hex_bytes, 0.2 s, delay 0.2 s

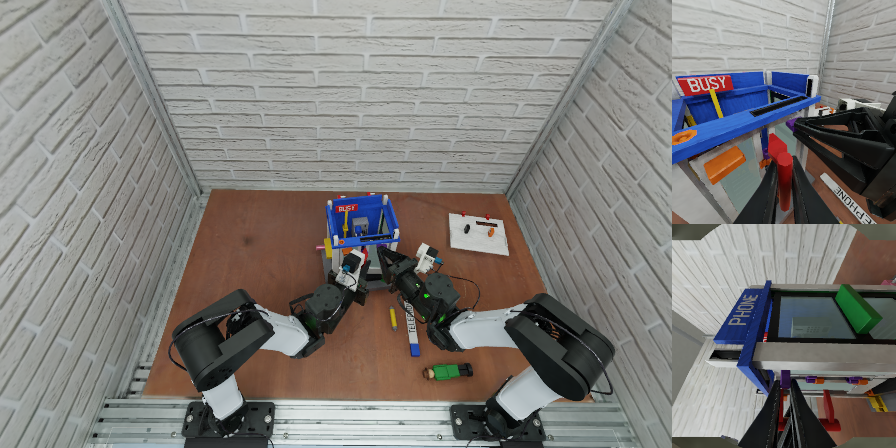R 123 699 464, -54 -1 84, 1 100 1, 8. L 76 713 439, 53 3 85, 85 0 -53, 11. Camera 897, 1 78 62, 100 -1 0

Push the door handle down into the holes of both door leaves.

800800800800800800FFF7F67FF7FE800800800FFF
